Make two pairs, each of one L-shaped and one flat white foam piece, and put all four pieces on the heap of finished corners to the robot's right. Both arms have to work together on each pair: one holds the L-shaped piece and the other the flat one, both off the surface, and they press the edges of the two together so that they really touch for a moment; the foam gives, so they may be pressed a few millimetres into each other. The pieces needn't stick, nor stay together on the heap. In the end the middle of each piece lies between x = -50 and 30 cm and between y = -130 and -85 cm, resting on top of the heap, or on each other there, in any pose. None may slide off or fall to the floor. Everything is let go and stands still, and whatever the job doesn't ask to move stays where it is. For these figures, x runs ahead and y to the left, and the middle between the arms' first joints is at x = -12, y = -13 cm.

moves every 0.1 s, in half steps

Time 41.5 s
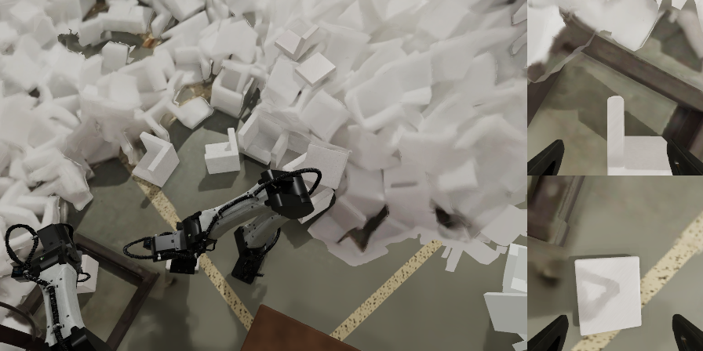C561 R438767333465592519508483598094 L358755306449585491489504599093

R498540483496490500500
R492516486495492503500
R491502484495492503500
R491496484495492503500
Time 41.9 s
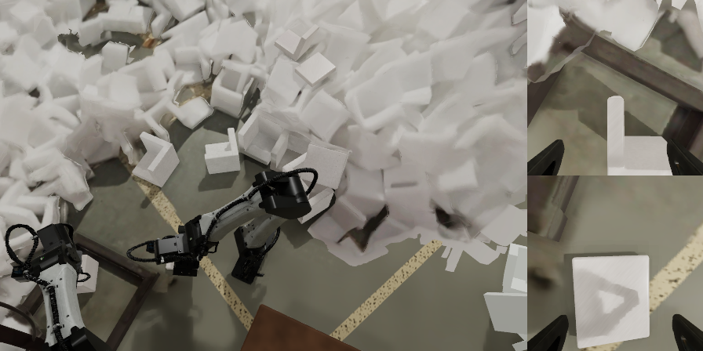C561 R438771333465592519507483598094 L358755306449585491489504599093

R495494487495494503500
R497496486496494500500
R498496488496494500500
R499496489496494500500
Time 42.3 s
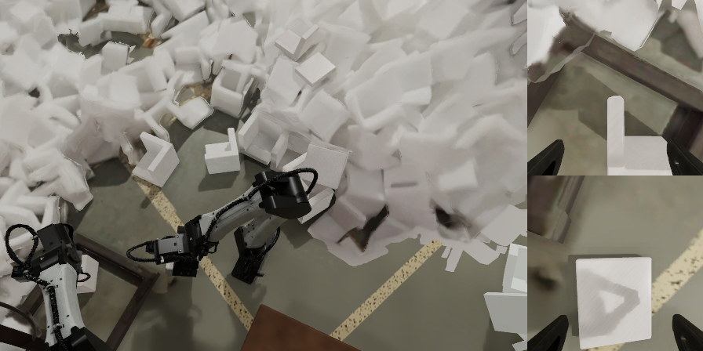C561 R437771332464592517505484599094 L358755306449585491489504599093

R498496492
R499494494
R498494496
R496494497
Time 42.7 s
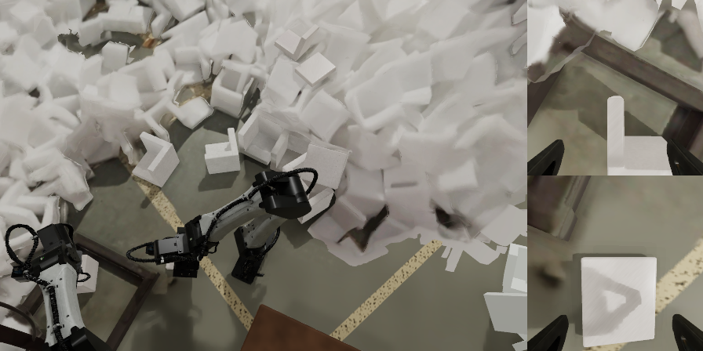C561 R437771331465592515504485599094 L358755306449585491489504599093

R497494499
R497494499
R497496499
R498496501
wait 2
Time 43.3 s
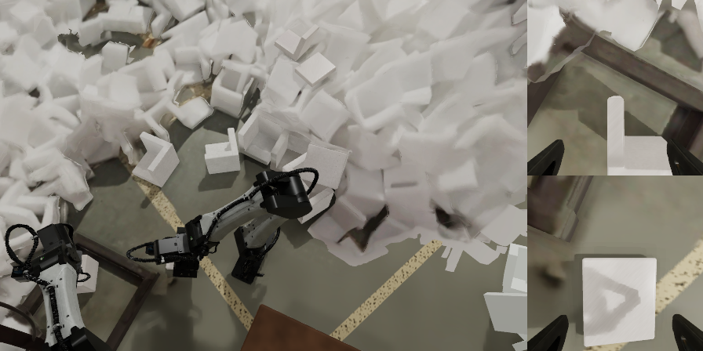C561 R437771331464592515504485599094 L358755306449585491489504599093

R488506500501502502500 L495502503503502501466
R479514495500500504500 L491508505503502501466
R480526497 L482518505503502501483
R487534501501498502500 L473528506
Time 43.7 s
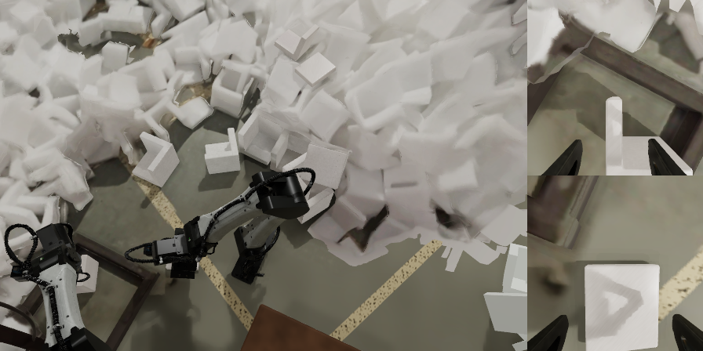C561 R435771331463592515504486599094 L357754307448585492489503599060

R497536506 L468540504
R507538512502498495500 L467554502
R506532511497498495500 L473564501
R504528511494498497500 L478576498495502496500
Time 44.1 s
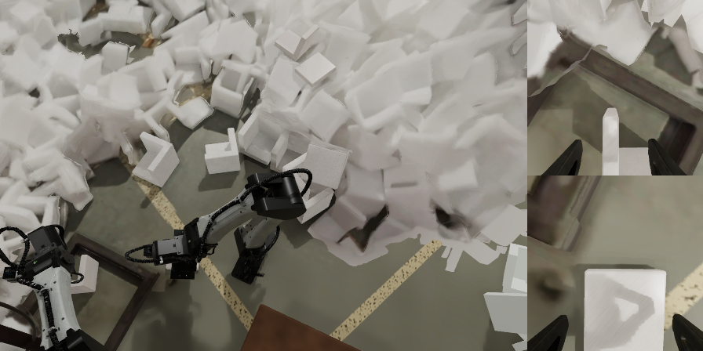C561 R434774331461591513502486599094 L352754307446584495489498599060

R504528511485500497500 L487582493492502493500
R507530508480500497500 L492582493489502492500
R508530510477502496500 L496576493488502491500
R510532506478502498500 L497570495489502492500
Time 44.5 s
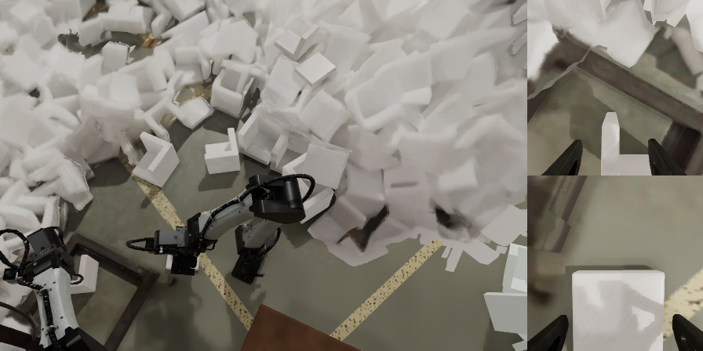C561 R434777333462592508503493600094 L351756307446584495488499599060

R508526502483502498500 L499566494491502491500
R510522497489500497500 L499562494491502491500
R504516495493498499500 L499562494491502491500
R506516499 L499562494491502491500
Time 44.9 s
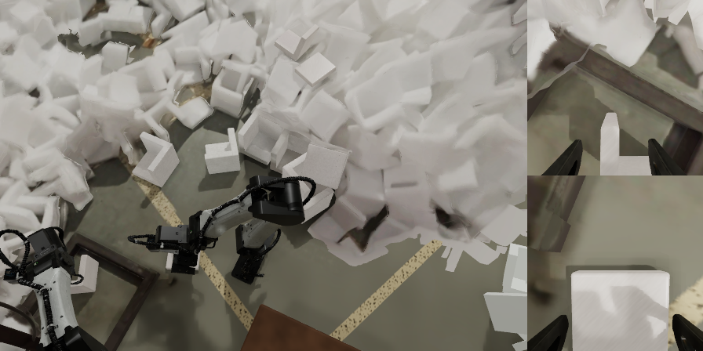C561 R434778333462592502503499600094 L351758307446584494488500599060

R508516502 L501556493492502493500
R511516503 L502536495493502495500
R509514504 L500512500
R505508502 L497498504
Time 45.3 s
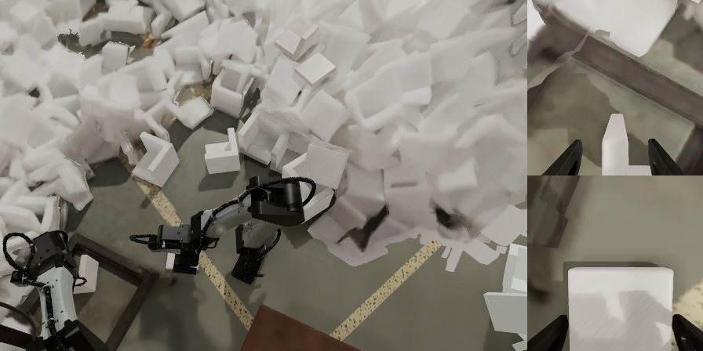C561 R435779333463593501504500600094 L351765306449586491489504599060

R501504502 L497494504
L496494502
L499494503
L499494503
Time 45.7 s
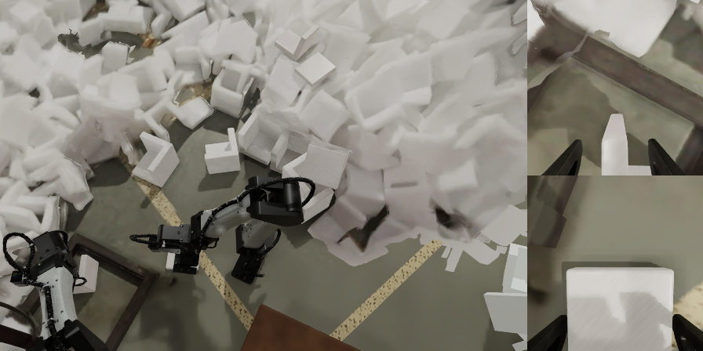C561 R435780333463593501504501600094 L351765306449586491490504599060

L498494501
L498494501
L498494501
L498494501
L498494501
R502502499499500498460 L498494501501498502460
R502502499499500498460 L498494501501498502460
R500500500500500500460 L498496501501498502460
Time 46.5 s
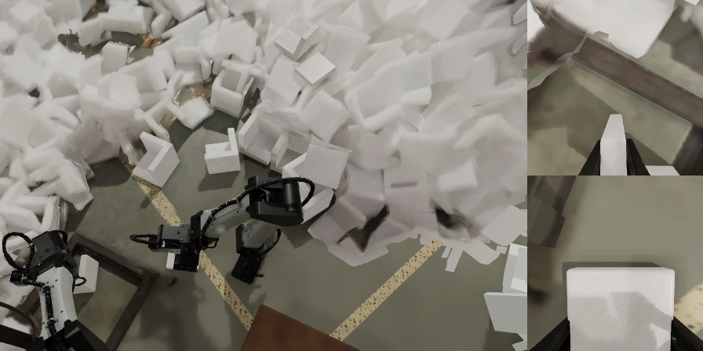C561 R435780333463593501504501600080 L351765306449586491490504599018

R500500500500500500460 L500498500501498502479
R500500500500500500460 L500498500500498500484
R500500500500500500460 L500498500500500500485
L500498500500500500485
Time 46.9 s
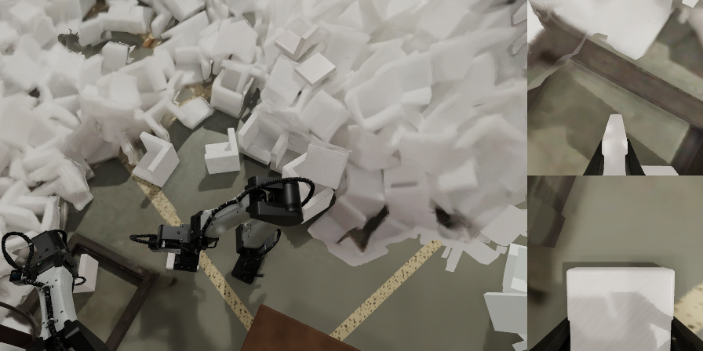C561 R435780333463593501504501600080 L351764306449585492490503599015

R504496500501500497490 L509490488496500497490
R508494502502500495490 L516478480494500497490
R511484503501500493490 L535446476495504496490
R511474503501500493490 L550414475497508495490
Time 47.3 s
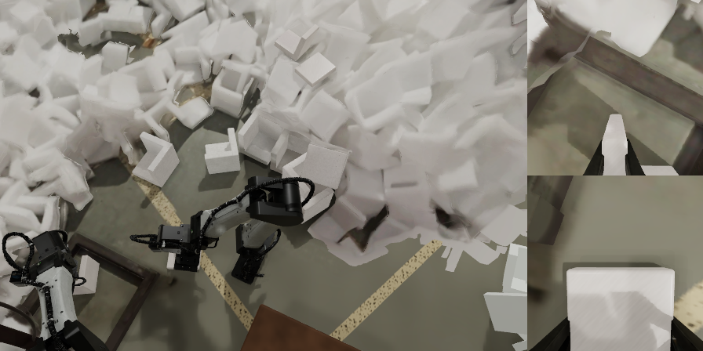C561 R436780333465594501504500600080 L352763305450586490490505599015

R507456505502500495490 L586382473500520496490
R503442505 L619366475504532495490
R484422504505496504490 L660384462502546487490
R471410502507496508490 L679418444498552480490
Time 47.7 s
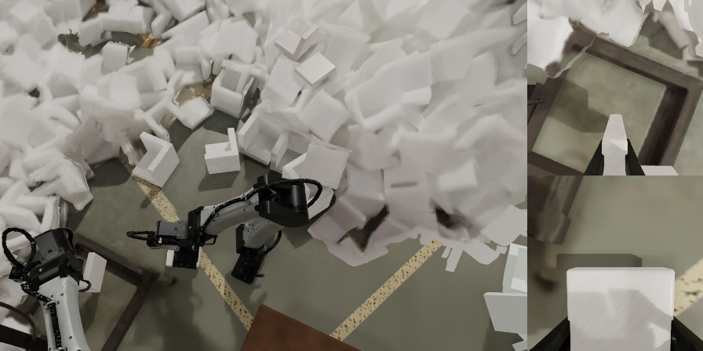C561 R436775334466594501504500600080 L364744303448585500500500600015

R456408483510488515490 L680462412491550471490
R447410465515480519490 L677488391489546463490
R445420446521470525490 L667514369485536451490
R442426441524466528490 L661528357484528442490
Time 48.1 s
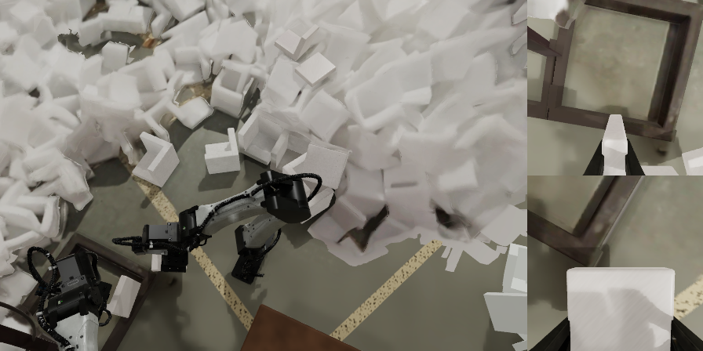C561 R428762326457590500491496599080 L392738288463592509522499598015

R446438439528464530490 L651540348482510430490
R442442436530462534490 L649546344481498419490
R445442434527458537490 L638542357482480409490
R449438432525458541490 L630534371485464403490
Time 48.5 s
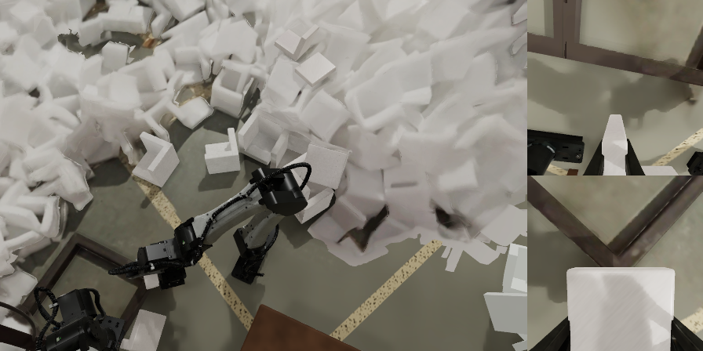C561 R425759316450586499471484594080 L407744269490599503520499598015

R457434430520458541490 L605518412497452403490
R464432426517460539490 L584506449509444404490
R469432431513464536490 L530498493526438415490
R472430433510468535490 L490498519534434422490
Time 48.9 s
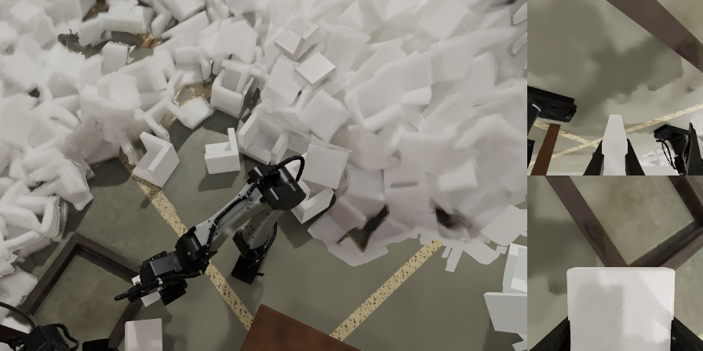C561 R423754304440580491450471581080 L410748258531594513481493598015

R472428440507474533490 L444506526540436437490
R473428442503478530490 L413506529546440452490
R467434452500488525490 L402504529546446472490
R465442458498494522490 L404502528542454486490
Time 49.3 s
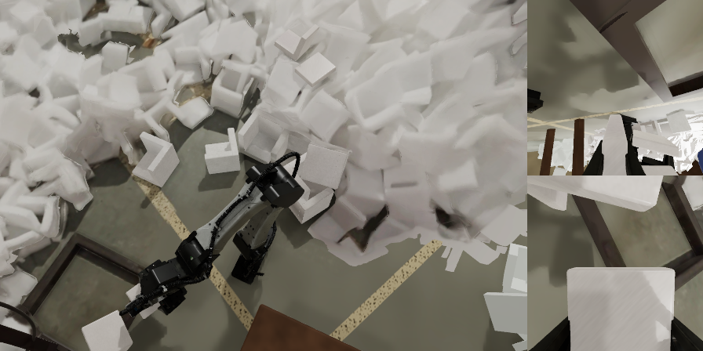C561 R422750297436576486442466574080 L395753257542582539445489583015

R466450466498498517490 L453498531534472491490
R469454473498500517490 L494496531525486491490
R472456479497502515490 L514492526518494492490
R477456483495502516490 L521492521513496491490
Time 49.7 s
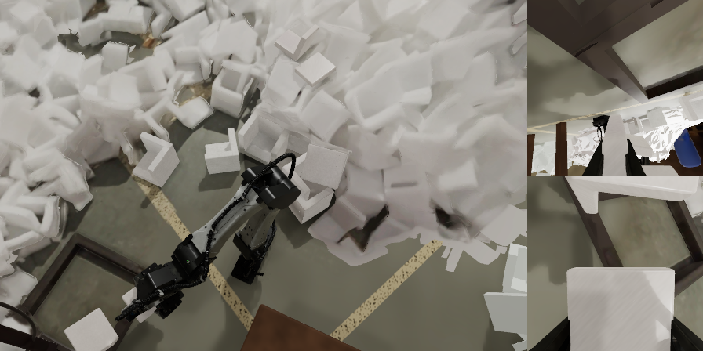C561 R420749295436575485441465573080 L389754259537579549439481577015

R478458485495502516490 L525494516509498488490
R478458485495502516490 L528494514508498486490
R479458487497502515490 L530494513508498486490
R482464487496502514490 L530494513508498486490
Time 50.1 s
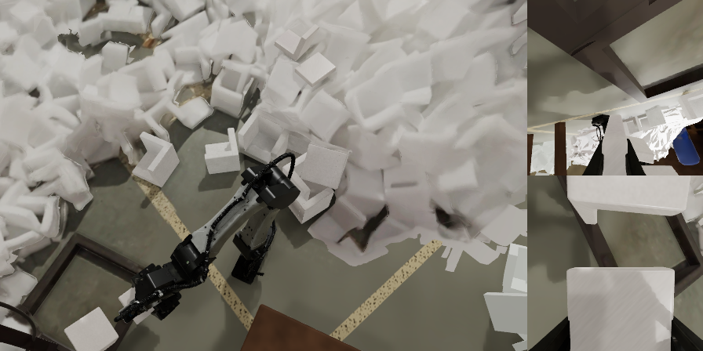C561 R419747294434574485442463573080 L389754260537579550439480576015

R487476493498502508490 L525494512508498489490
R495490498 L517492506505498493490
L511492503
L507494501
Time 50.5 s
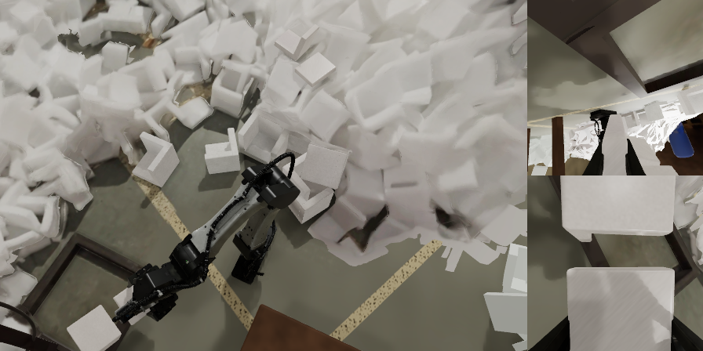C561 R417744293431570485445462574081 L391754261540575552437481575015

L506494499
L505494497
L505496497
L505498497
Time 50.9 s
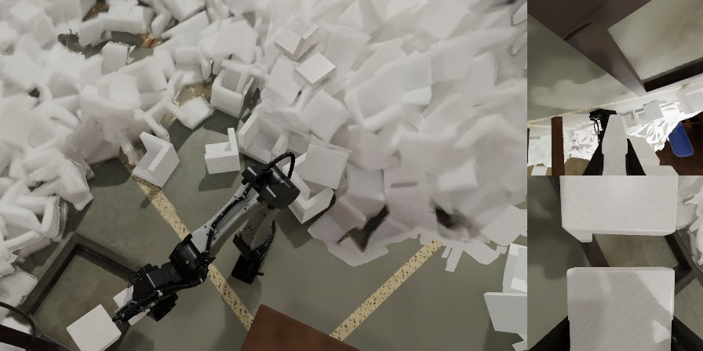C561 R417743293431570485445462574081 L392753261539575553437480575015

R503504501 L505500497
R503504501 L504500498
R503504501
R503504501
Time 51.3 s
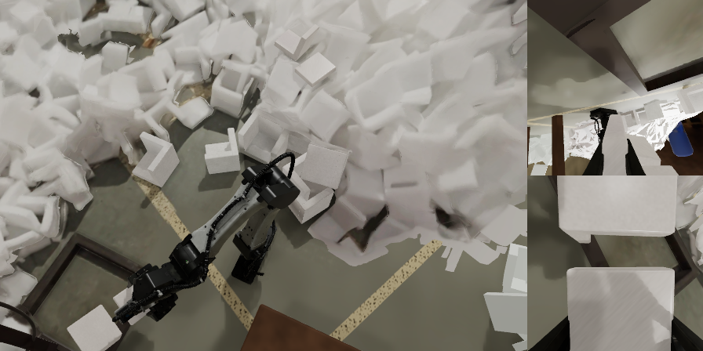C561 R417743293431570485445462574081 L392753261540575553437481575015

R503504501
R503504501
R501504497 L498502501
R498504496 L499504503503500501490
R496504493 L502508504
R492504490 L506512506504500500490
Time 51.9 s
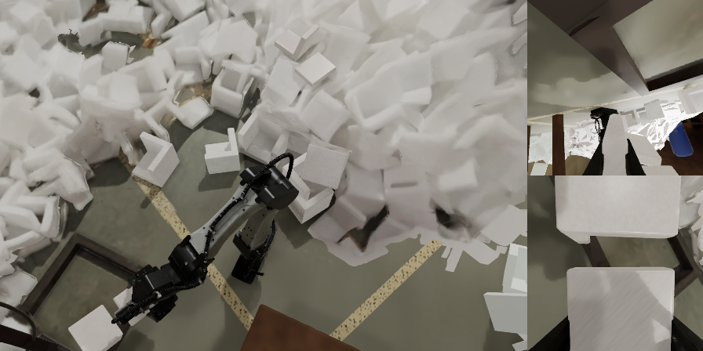C561 R417744292431571485444462574081 L393754261541575552437482575015

R489498488 L505512509504498500490
R486494487 L500512512505498502490
R485490485 L497510515506498503490
R486490487 L495508519507498505490
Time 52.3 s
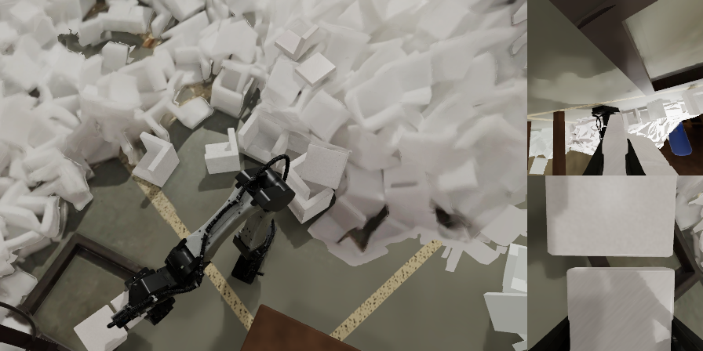C561 R416745291432572485444462573081 L396755261544573552436485575015

R490492490 L496506518507498508490
R491492491 L495506519507498508490
R492492493 L493504516507498508490
R493494495 L492504514507500508490
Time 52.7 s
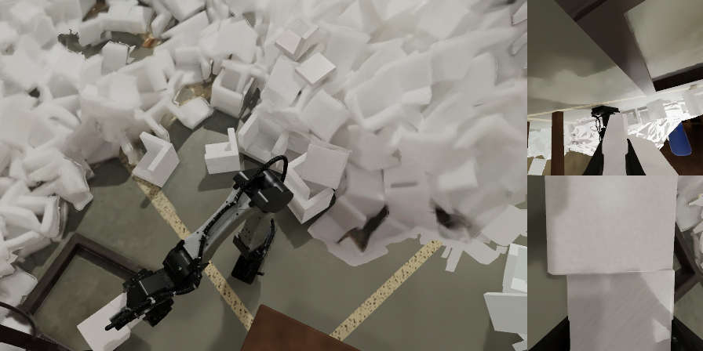C561 R415745290432572486444461573081 L397756262544573552436485575015

R494492494 L492504514507500508490
R494490494 L492502514507500508490
R493490492 L491500512507500508490
R493490492496500505490 L491500512507500508490
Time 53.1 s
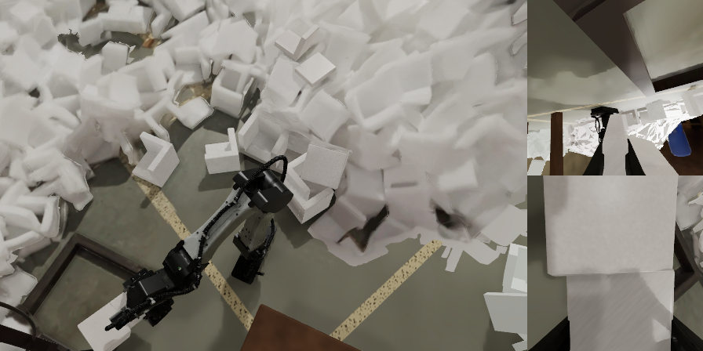C561 R415745290432572486444461573081 L397756263543574552435485575015

R495490491496500505490 L490502510507502505490
R495490491496498505490 L491502509507502505490
R495492491495498503490 L491502509506502506490
R495492491 L493502508505502504490
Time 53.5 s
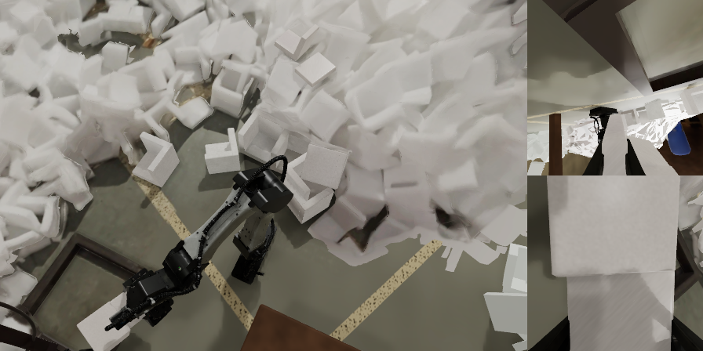C561 R415745290432572486444461573081 L397756264542573553436483574015

R495492491 L496502505
R496492493
R494492494
R494492494
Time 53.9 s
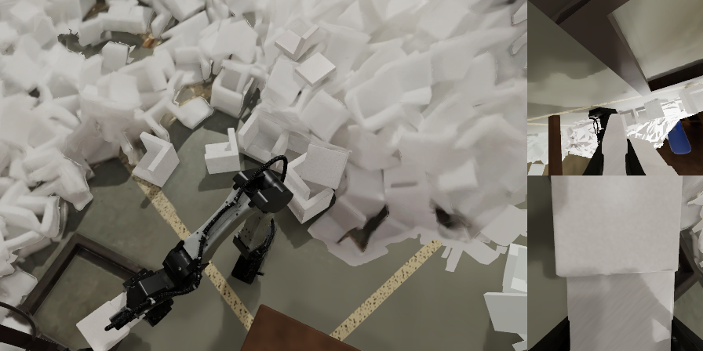C561 R415745290432572486444461573081 L396756264541573554436481574015

R494492494
R494492494
R495492496
R495492496
R495492496
R495492496
R495494496
R495494496
R508496507498500501490 L502496492499502498490
R520498519499500498490 L500490484499506498490
R511486549497512499490 L497478499503514514490
R499478581496524497490 L495468516507522528490
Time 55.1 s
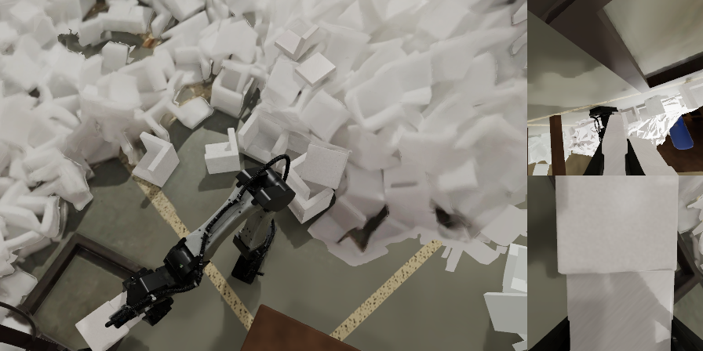C561 R415742291431571483444464575081 L396755265541572556439477576015

R474466622498542496490 L515464540512538546490
R451458651500556496490 L536458558517550559490
R438440665497566499490 L549454569520556569490
R439438666497568499490 L551458572522556573490
